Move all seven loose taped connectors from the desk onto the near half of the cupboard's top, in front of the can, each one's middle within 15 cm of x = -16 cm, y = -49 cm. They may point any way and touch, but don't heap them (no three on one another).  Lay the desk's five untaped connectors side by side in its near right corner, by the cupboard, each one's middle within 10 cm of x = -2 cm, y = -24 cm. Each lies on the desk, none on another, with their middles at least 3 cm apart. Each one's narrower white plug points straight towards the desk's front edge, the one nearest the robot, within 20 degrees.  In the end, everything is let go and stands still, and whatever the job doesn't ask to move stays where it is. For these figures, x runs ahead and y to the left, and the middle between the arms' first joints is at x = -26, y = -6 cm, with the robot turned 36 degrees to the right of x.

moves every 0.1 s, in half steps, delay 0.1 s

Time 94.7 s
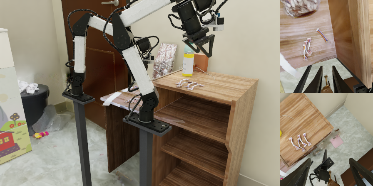C520 R563532450547588508518500402094 L507585544534593511563486423023

L497534556515508491500
L499536556515508491500
L498544558516508494500
L498552558517508497500
L500562559516508498500
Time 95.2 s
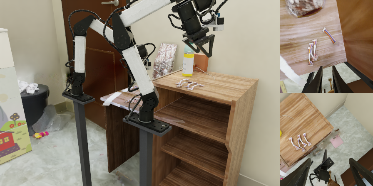C520 R563532450547588508518500402094 L503596552535593515560490421023

L498568558517508501500
L501542547513506499500
L503534543514506498500
L505528542515506496500
L498538543515504500500
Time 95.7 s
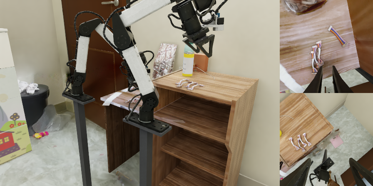C520 R563532450547588508518500402094 L501607558534593517557494418023

L496530538513502501500
L499524532511502500500
L500518529512502499500
L498522528511500500500
L495522526510500502500
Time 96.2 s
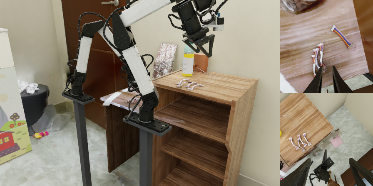C520 R563532450547588508518500402094 L501613560534592518556496417023

L495520526510500502500
L497516527509498500500
L495518526509498500500
L495518526508498501500
L494512524508498501500
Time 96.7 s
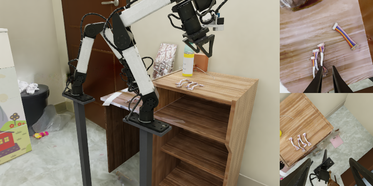C520 R563532450547588508518500402094 L501617561534592519555497417023

L496506523508500501500
L495500522508500501500
L495500522508500501500
L493502521508498501500
L494500519508498501500
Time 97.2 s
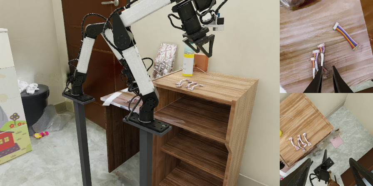C520 R563532450547588508518500402094 L501618562534592519555497417023

L494502517507498503500
L497500512
L498500505
hold
hold
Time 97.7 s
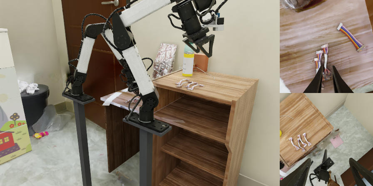C520 R563532450547588508518500402094 L500619564533592523556500417023

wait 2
L504504502
L505508504
L505520504
L507524503
L510518502
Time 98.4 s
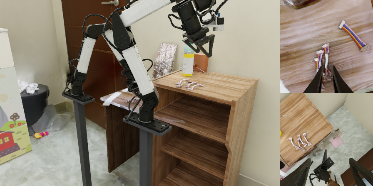C520 R563532450547588508518500402094 L500621564531592523556501417023

L508516501
L506514501
L504514502
L500518500
L498518499
